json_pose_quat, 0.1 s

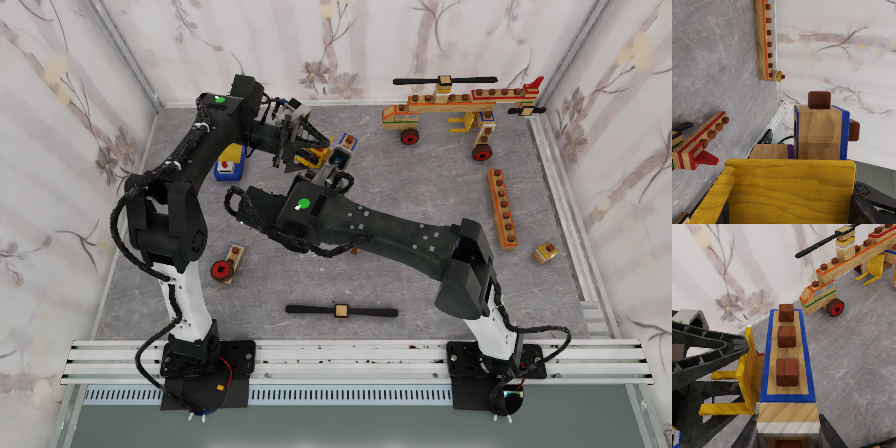R 305 40 257, 89 -26 -38, -39 -87 -30, 31. L 377 62 239, -11 -95 -31, -2 -31 95, 65. Camera -127 9 879, 47 2 -88, 1 -100 -2
{"right": {"position": [0.305, 0.040, 0.257], "rotation": [0.013, -0.790, 0.255, -0.558], "gripper": 0.031}, "left": {"position": [0.377, 0.062, 0.239], "rotation": [0.588, 0.807, -0.039, -0.039], "gripper": 0.065}}

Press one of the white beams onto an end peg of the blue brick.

{"right": {"position": [0.312, 0.026, 0.255], "rotation": [-0.004, -0.754, 0.266, -0.601], "gripper": 0.000}, "left": {"position": [0.366, 0.057, 0.245], "rotation": [0.594, 0.801, -0.046, -0.050], "gripper": 0.024}}
